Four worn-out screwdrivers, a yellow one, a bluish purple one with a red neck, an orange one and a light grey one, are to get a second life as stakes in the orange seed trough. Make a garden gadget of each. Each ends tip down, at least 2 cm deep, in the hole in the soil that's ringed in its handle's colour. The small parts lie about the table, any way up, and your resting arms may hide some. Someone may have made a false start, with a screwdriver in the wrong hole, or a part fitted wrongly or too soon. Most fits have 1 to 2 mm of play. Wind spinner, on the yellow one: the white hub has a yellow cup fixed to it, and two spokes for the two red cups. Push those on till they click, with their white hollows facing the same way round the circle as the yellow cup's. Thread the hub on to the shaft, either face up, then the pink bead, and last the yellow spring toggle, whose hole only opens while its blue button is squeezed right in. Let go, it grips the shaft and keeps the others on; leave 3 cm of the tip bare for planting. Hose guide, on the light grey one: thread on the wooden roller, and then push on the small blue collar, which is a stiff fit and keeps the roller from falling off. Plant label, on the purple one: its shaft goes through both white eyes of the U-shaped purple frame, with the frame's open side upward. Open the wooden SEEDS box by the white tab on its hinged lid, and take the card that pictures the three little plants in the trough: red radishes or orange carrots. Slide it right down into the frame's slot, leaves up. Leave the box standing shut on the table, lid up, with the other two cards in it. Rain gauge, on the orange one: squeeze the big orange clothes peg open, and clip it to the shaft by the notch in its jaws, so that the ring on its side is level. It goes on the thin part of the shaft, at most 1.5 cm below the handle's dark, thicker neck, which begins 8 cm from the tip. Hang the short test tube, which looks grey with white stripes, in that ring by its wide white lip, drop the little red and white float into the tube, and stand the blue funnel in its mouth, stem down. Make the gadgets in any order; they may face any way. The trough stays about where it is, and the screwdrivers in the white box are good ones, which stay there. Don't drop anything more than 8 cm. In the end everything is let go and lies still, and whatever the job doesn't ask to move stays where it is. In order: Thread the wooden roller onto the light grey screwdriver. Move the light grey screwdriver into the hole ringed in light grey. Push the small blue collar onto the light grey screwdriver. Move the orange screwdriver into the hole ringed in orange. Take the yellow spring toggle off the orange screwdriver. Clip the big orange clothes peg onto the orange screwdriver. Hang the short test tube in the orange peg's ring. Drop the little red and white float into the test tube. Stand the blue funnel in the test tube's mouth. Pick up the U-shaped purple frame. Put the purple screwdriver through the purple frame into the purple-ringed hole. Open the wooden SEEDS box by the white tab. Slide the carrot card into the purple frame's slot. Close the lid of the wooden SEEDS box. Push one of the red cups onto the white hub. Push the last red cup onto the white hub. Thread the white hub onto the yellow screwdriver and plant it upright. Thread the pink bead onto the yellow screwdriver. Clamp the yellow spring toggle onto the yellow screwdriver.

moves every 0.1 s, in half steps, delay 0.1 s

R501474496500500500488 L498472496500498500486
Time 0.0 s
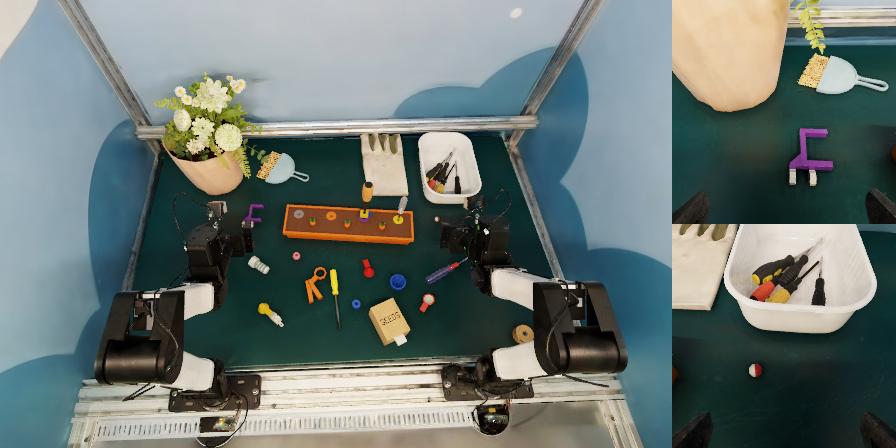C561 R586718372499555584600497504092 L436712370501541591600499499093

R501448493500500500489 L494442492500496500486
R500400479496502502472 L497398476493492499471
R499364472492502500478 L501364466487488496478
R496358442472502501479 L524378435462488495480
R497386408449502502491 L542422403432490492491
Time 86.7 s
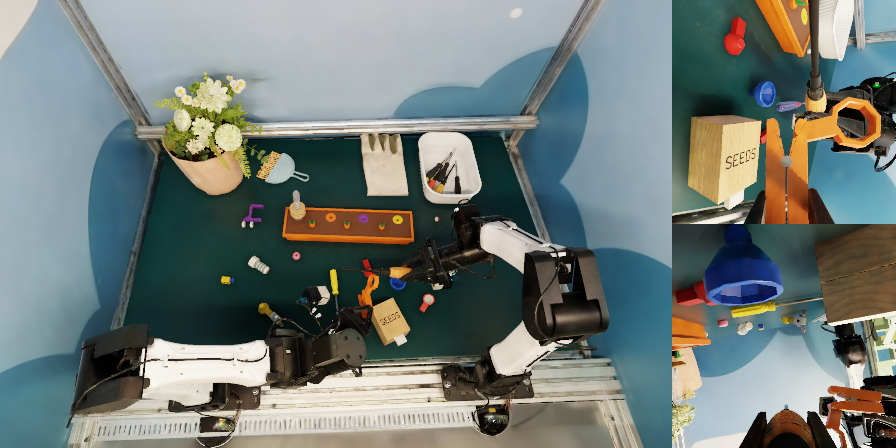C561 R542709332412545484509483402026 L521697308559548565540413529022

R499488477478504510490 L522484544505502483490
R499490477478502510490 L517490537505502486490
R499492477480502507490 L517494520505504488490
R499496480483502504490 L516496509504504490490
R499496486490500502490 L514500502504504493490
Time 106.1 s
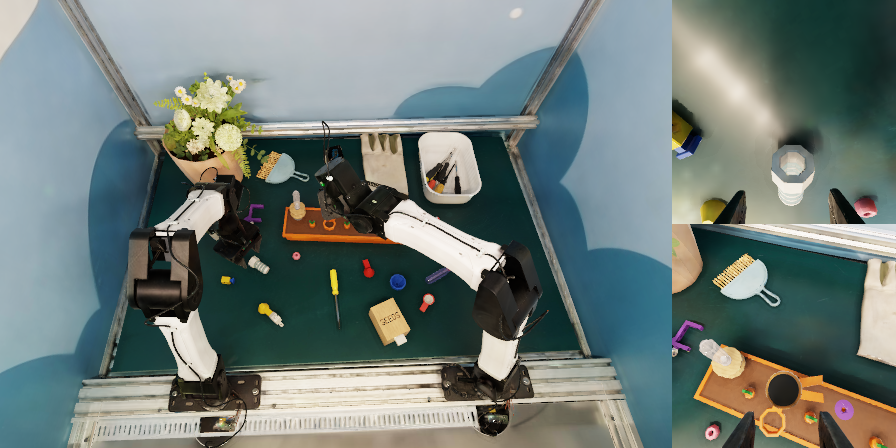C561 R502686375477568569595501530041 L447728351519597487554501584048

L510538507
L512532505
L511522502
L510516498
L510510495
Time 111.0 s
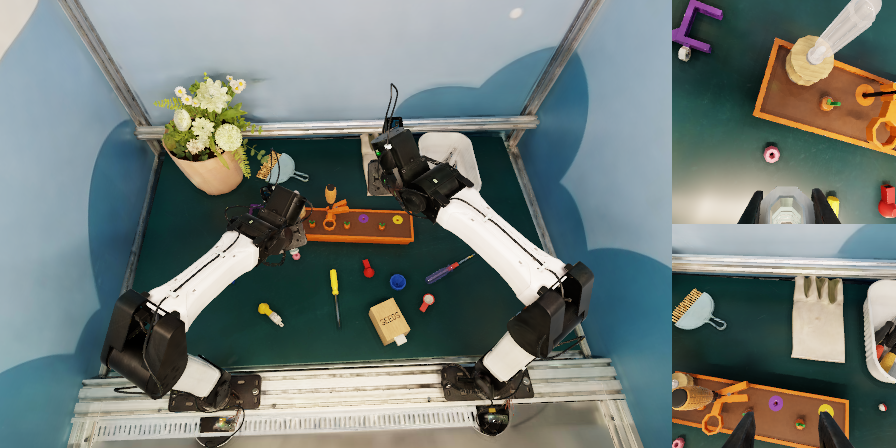C561 R531668379490566574599503510041 L477703357509584553597479516028

R546516485496510496500 L600412583600554515490
R530502484499506499500 L589412575592548508490
R521490486 L575418566584540506490
R518486486 L568430556574536505490
R518488486 L563452546564530504490
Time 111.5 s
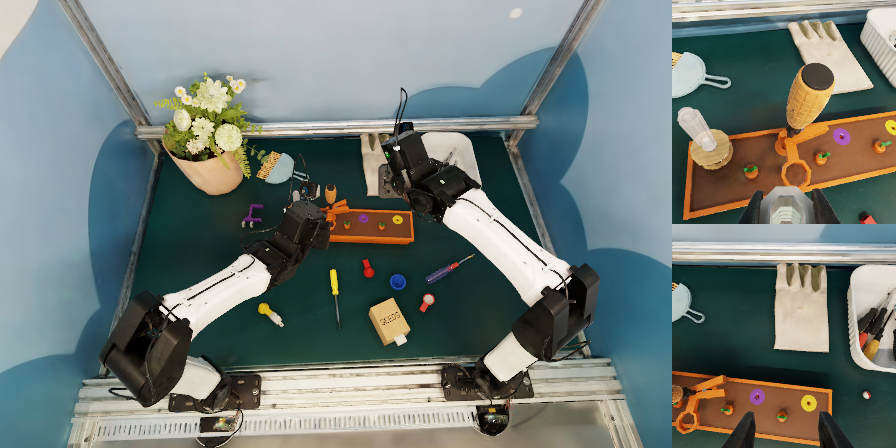C561 R537672378495569572600501506041 L494694366528553580596491473028

R518490486 L557466538558528501490
R515490489 L543484531548522498490
R511494494 L531494525539516495490
R508502497 L517508520532510494490
R504508498 L505522515525506493490
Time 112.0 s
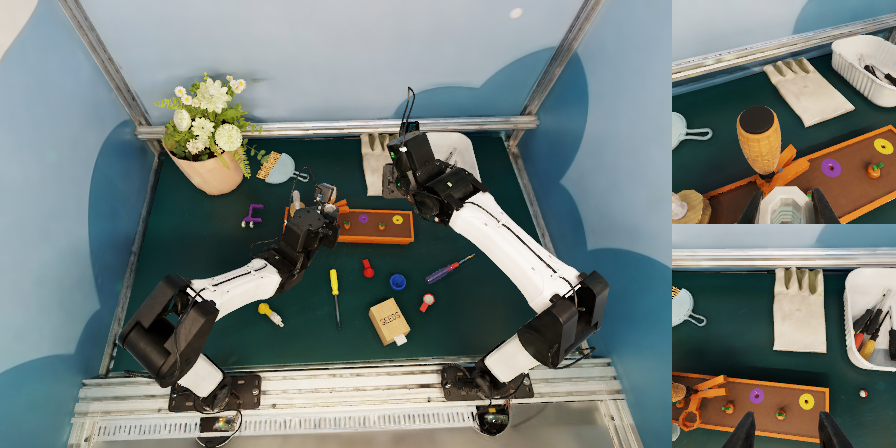C561 R538670377494568573600502505041 L502695370538536585591501459028

R503508500 L498526511520504493490
L495522512517502494490
L495502514518502492490
L495490514517500494490
L495484512515500495490
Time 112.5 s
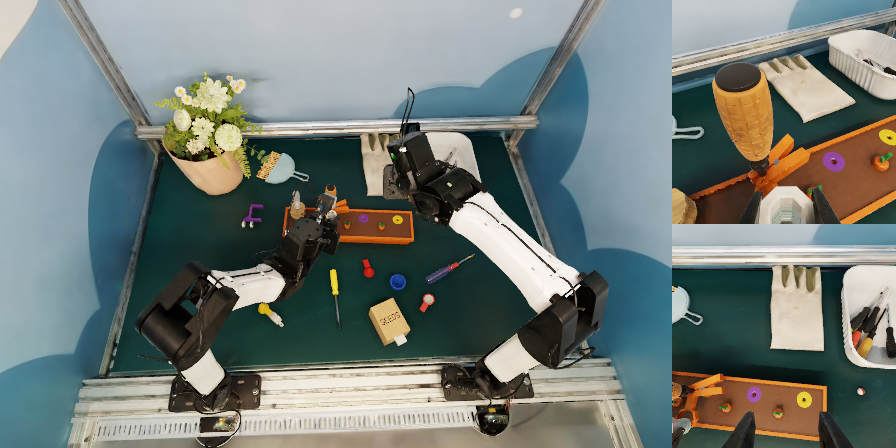C561 R539670377495568573600502505041 L502702370540533586590502457028

L496486510513500495490
L495490509513500495490
L495490509511500497490
L495492509510500495490
L499490507508500497490
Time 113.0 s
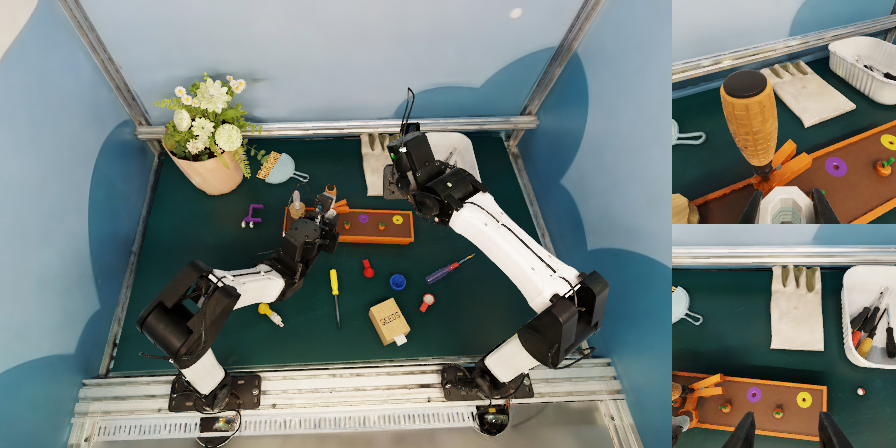C561 R539670377495568573600502505041 L502701371540530586590503457028

L502488504507500495490
L503488503506502497490
L501494501
hold
hold
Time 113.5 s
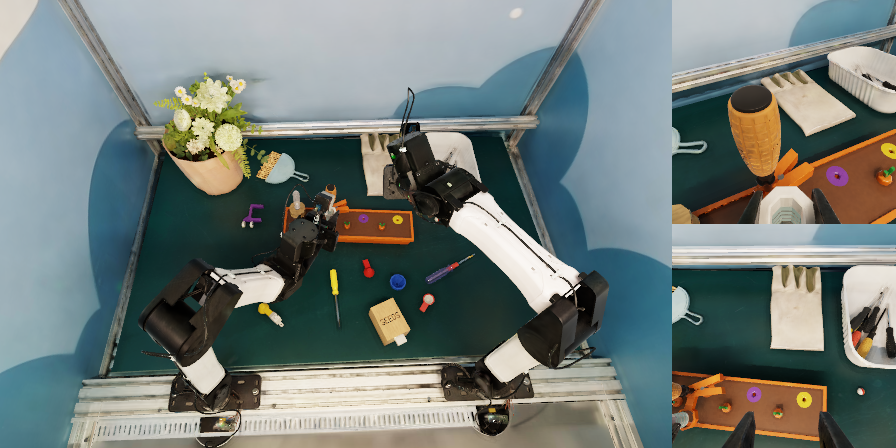C561 R539670377495568573600502505041 L502699372541526587590503457028

L500504500
L500504500
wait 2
L497510500
L496518499
L496522499
L497520500
L500512503
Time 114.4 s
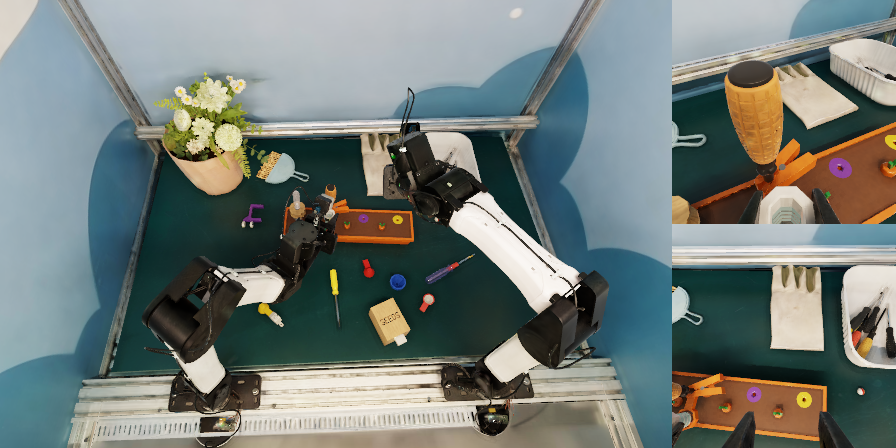C561 R539670377495568573600502505041 L501703372541528587590503457028

L501512501
L501506501
hold
L501492501
L501492501
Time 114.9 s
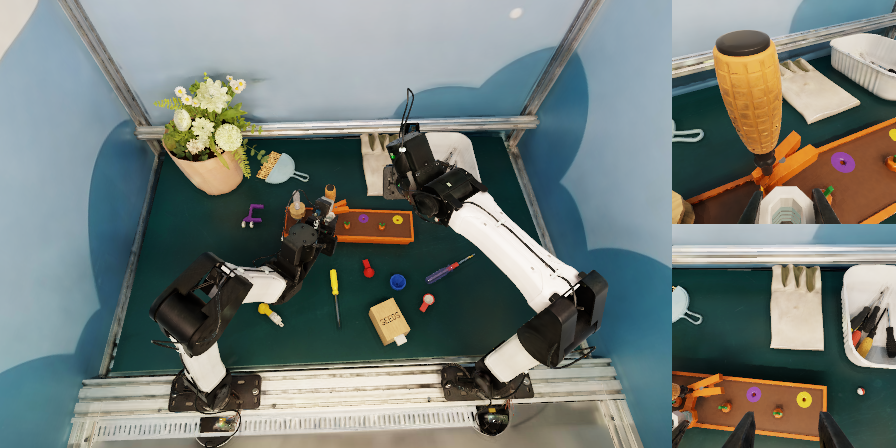C561 R539671377496568573600501505041 L501706372541528587590503457028

L501494501
L500496500
hold
hold
hold
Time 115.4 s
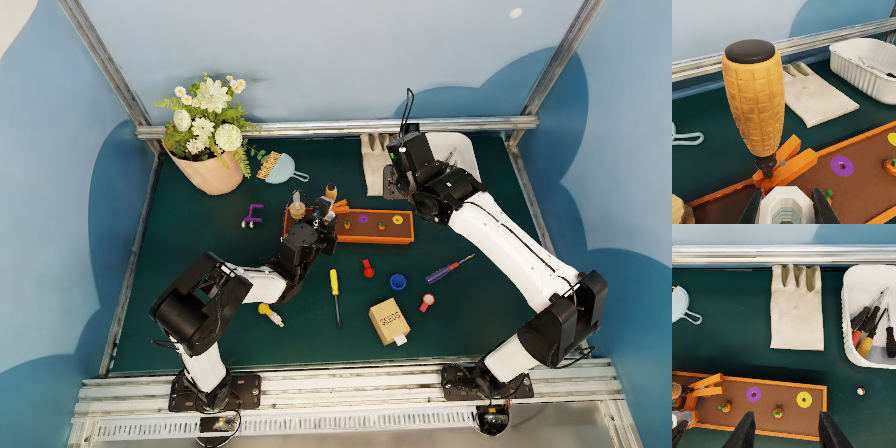C561 R539671377496568573600501505041 L501705372541527587590503457028

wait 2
L500510500
L500520503
L500530503
L500530503
L500524503
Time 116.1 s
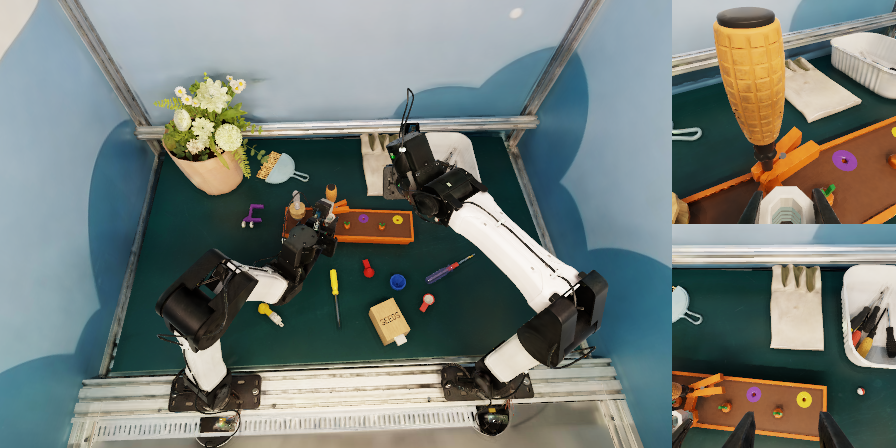C561 R539671377496568573600501505041 L501709372541528587590503457028

L501516501
L501508501
hold
hold
L500504500
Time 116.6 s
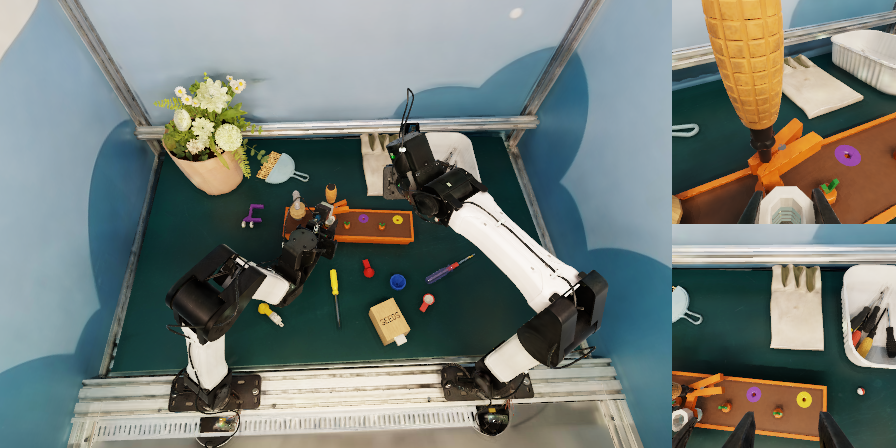C561 R539671377496568573600501505041 L501711372541526587590503457028

L500504500
L500504500
L500504500
L500506500
L500506500
L500506500
L500504500
L500506500
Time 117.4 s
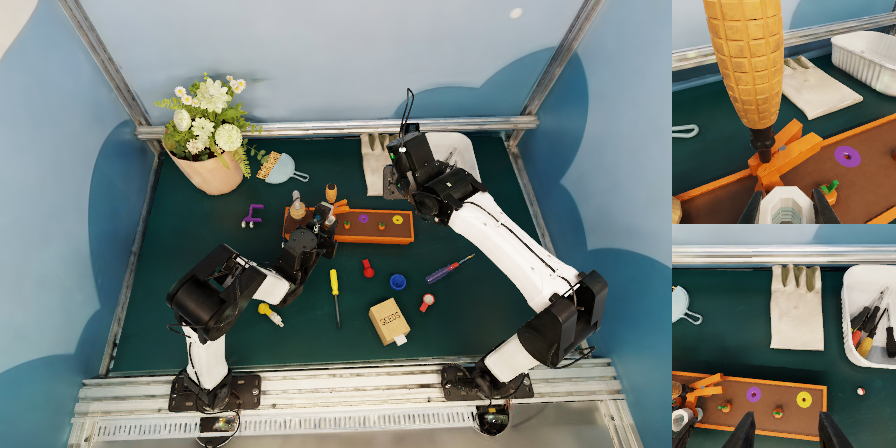C561 R539671377496568573600501505041 L501711372541526587590503457028

L500504500
R511520499499498499500 L500504500499498501514
R520542499497494497500 L500504500499500501511
R547578502496496499500 L497496492500500500509
R564586501 L494482483
R571582505506498505500 L487462469
R568570511512496508500 L484440458506500497500
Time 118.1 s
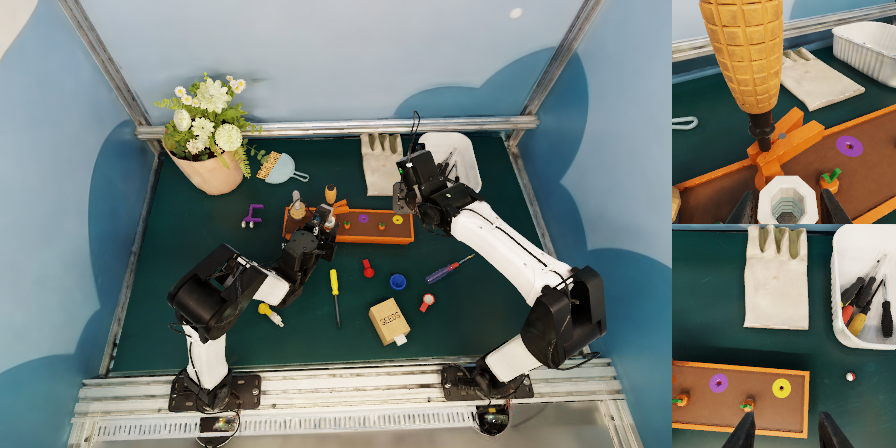C561 R550690376501575566600497502041 L500714371541529587590503457038

R560562520515496508500 L490426461508500494500
R561564525516494506500 L494430468508500494500
R559564527516496506500 L499458477506500497500
R558566528516496506500 L498478485
R548560527514496505500 L500484492
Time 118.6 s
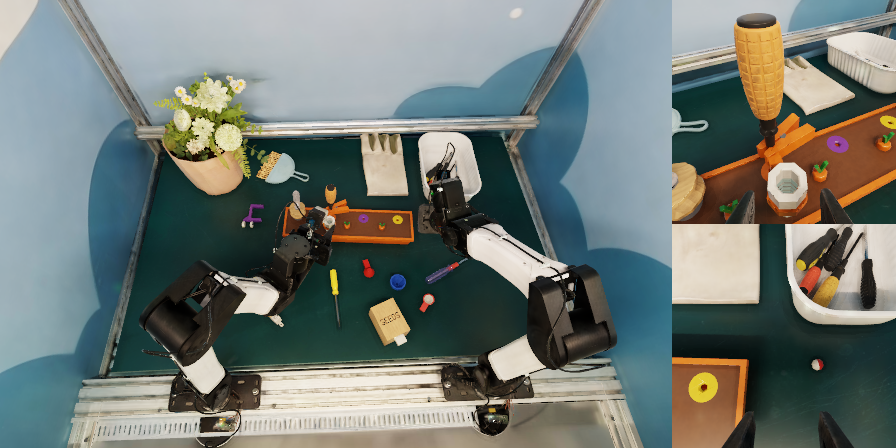C561 R568712375504576565600497497041 L498706366542527587590503456038

R540554528512496505500 L501480493
R524532527513496504500 L503476494505498494500
R514514526513496504500 L501476496505500494500
R500498521511494502500 L501478499504500496500
R494492516509494502500 L500486500
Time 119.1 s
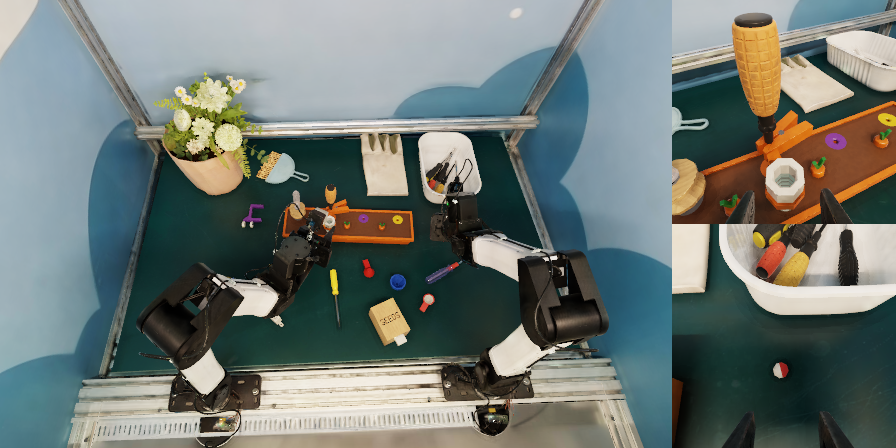C561 R578724377506574567600498494041 L498705364542527587590504456038

R491490510506494503500 L500492500
R490494505503494503500
R492496503501494501500
R492498503
R493498502
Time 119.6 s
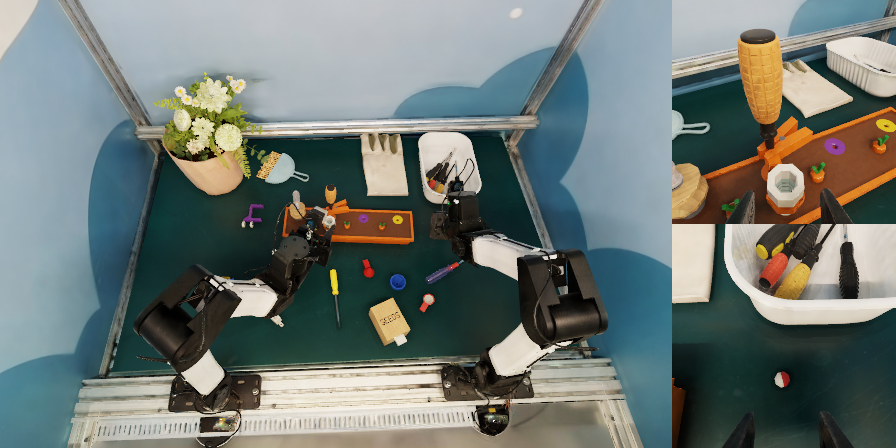C561 R578723379505572569600498495041 L498704365542526587590503456038

R496498502
hold
hold
hold
hold
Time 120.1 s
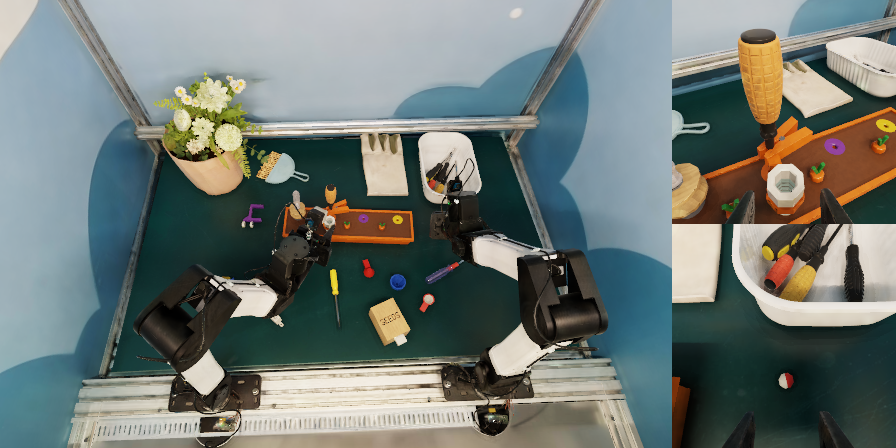C561 R577723379503572569600499497041 L498704365542526587590503456038

R501522514
R500544527
R502558537
R501552541
R499522545509502502500
R498500547513502504500
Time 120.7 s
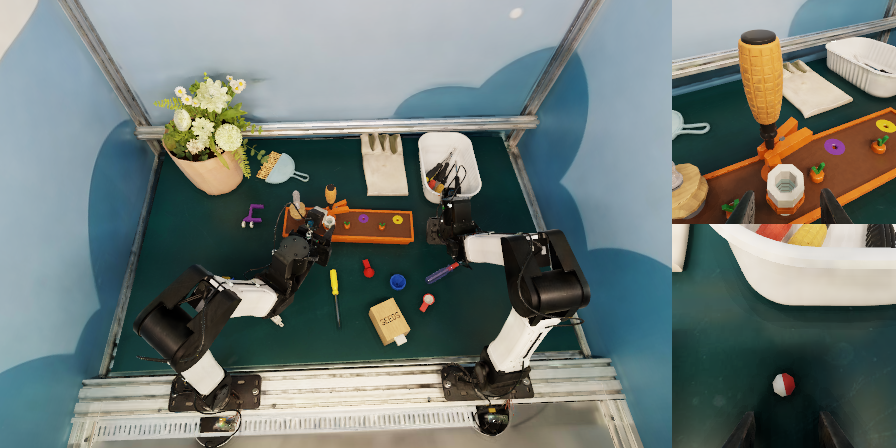C561 R578735381504575566600498496041 L498704365542526587590503456038

R497494533509502502500
R500494521507502501500
R499494513
R499494513
R499494510
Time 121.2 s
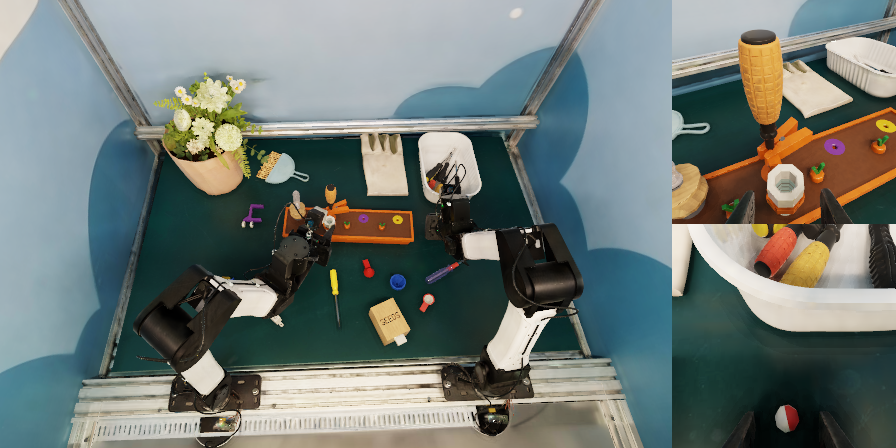C561 R577735384504573569600499496041 L498704365542526587590503456038

R499496510
R498494509
R498494509
R499494507
R499498504
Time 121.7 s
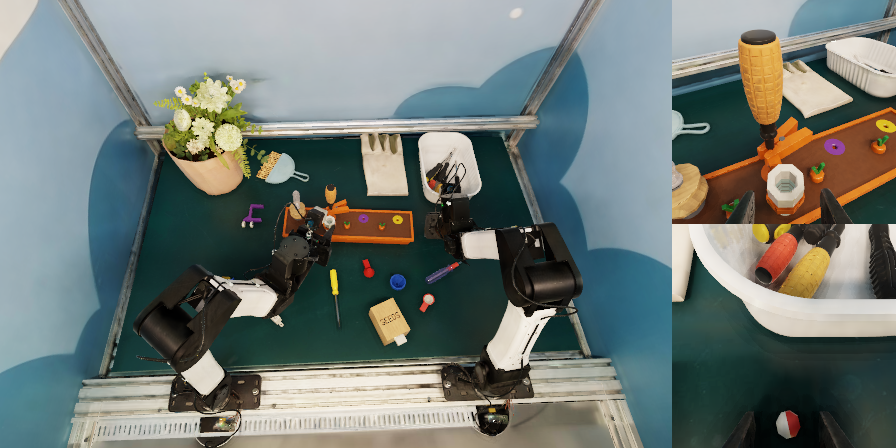C561 R577735385503572569600499496041 L498704365542526587590503456038

hold
hold
hold
hold
hold
R499500499499500501460
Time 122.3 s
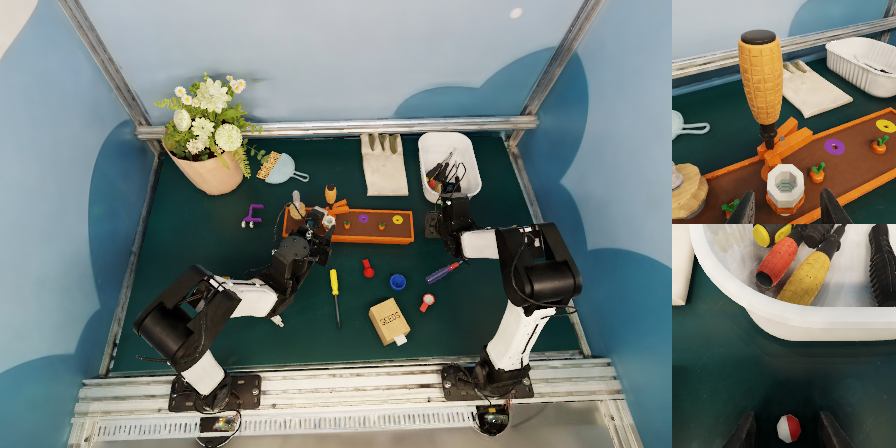C561 R577735386503572569600499496041 L498704365542526587590503456038

R500500500500500500460
R500500500500500500481
R499500499500500500489
R501500499500500500489
R501500499499500499489
R501490499
R500480500
R501460499
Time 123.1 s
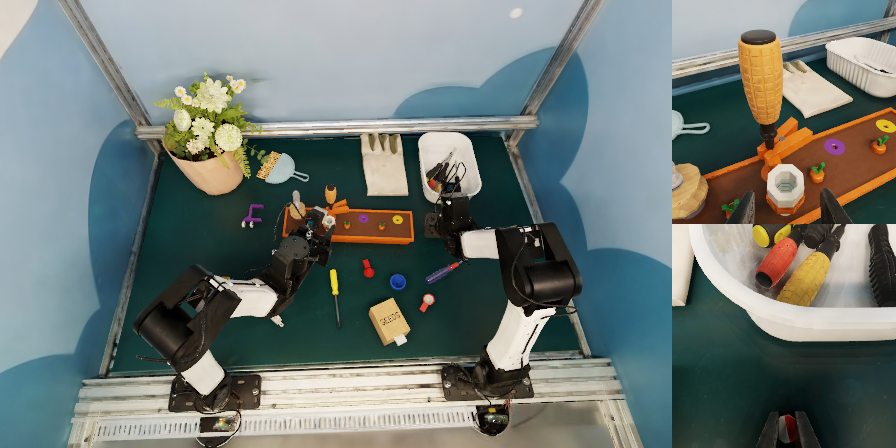C561 R577735386503572569600499496012 L498704365542526587590503456038

R501440499
R500432497
R500436497
R503460494
R504482490
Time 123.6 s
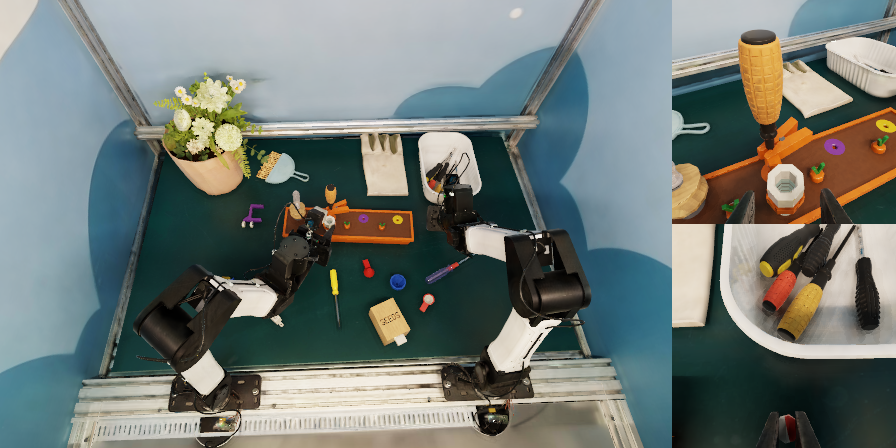C561 R577727387503571570600500496012 L498704365542526587590503456038

R504490490
R503486494
R503484497
R503482497
R501482499
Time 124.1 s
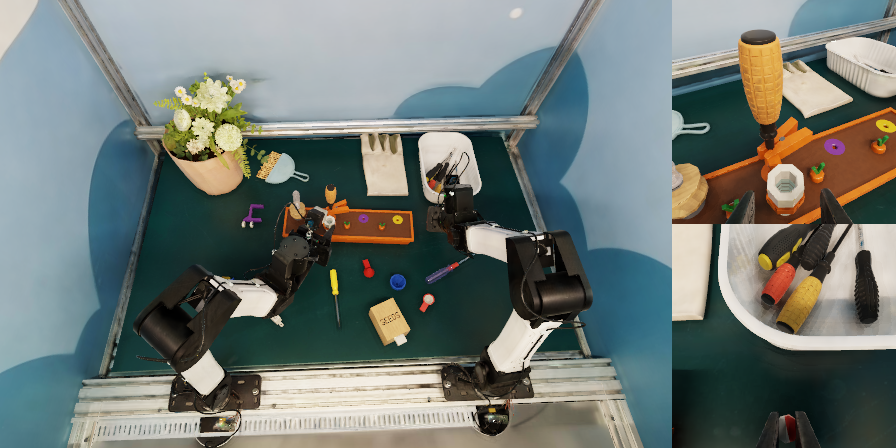C561 R577727386504573568600499496012 L498704365542526587590503456038

R500484500
R500492500
hold
hold
hold
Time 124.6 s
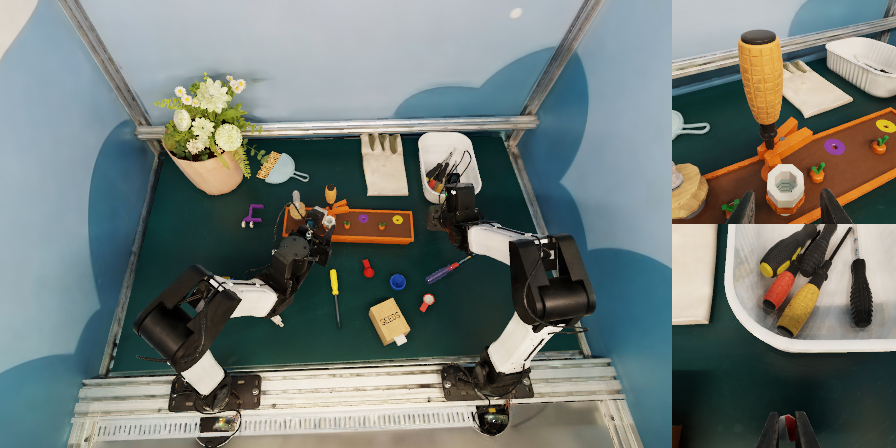C561 R577725386504572569600499496012 L498704365542526587590503456038

hold
R476482481503482503490 L489510482496500502500
R453464460505464507490 L477520463492502503500
R422434432512442511490 L454534434485502508500
R399420411516430515490 L441544417481502509500
R371424407521416516490 L442544418478502510500
R354432411522410517490 L448546426479502508500
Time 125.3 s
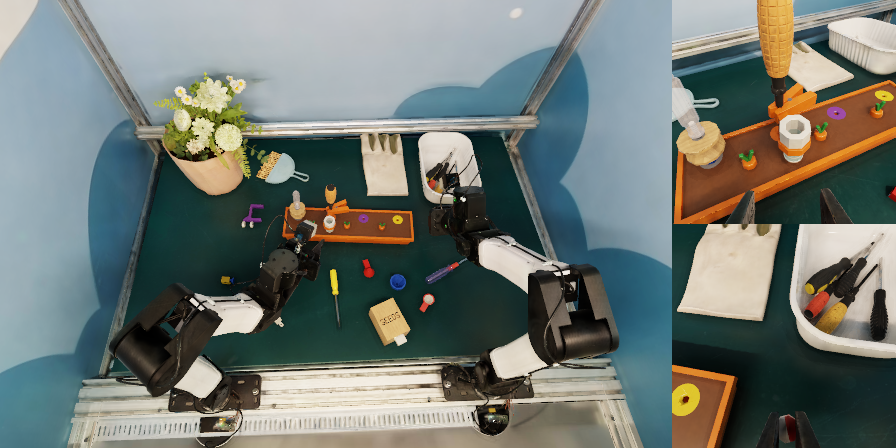C561 R569711378485564575598503518012 L490708354541533585590504456038

R340446420523404516490 L463540445482502508500
R335452426523402516490 L474540457485502508500
R330452437528402517490 L486530477487502505500
R327446443534402520490 L494522486492502503500
R325446463535404521490 L498514493493500502500
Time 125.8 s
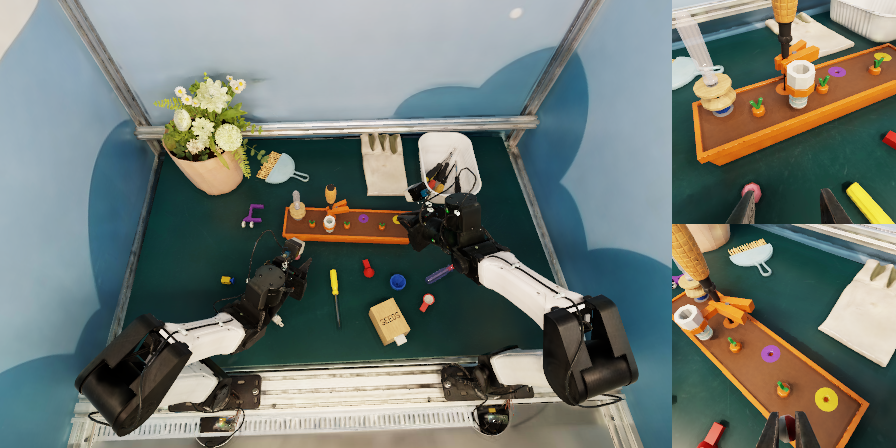C561 R540699364440550562574505567012 L483712345540540582589504455038

R326448480538408521490 L498510496
R346462498534420520490 L500508497
R364474504531432520490 L500506500
R389496512523446516490 L500506500
R406510517519456512490 L500504500
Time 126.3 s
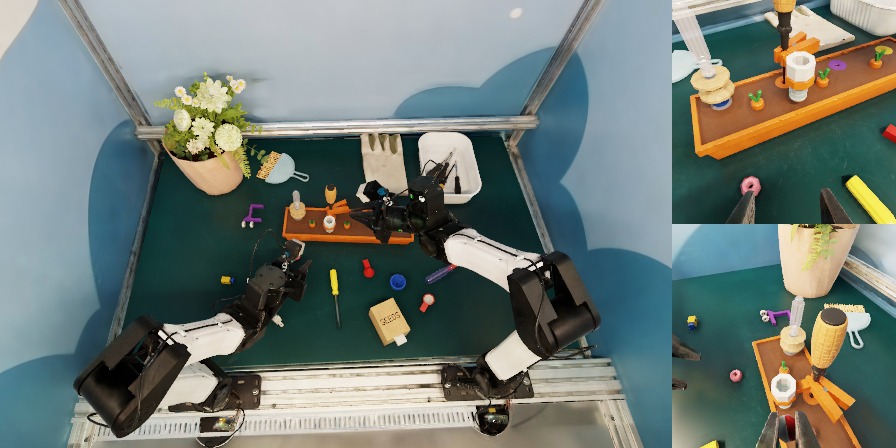C561 R509692365411533532532495594012 L483713344540542582589503455038

R430528515513466509490
R448540512510474507490
R469556504506482505490
R482568502504486504490
R486564498504488504490
